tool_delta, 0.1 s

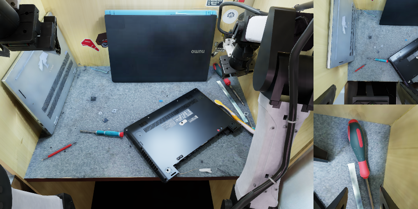R 264 513 576, 9 93 37, 98 -14 12, 46. L -238 256 354, 0 89 46, 100 -2 5, 92. Camera 574, 1 76 65, 100 -1 0

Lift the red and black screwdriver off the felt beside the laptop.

R506502500499501499499
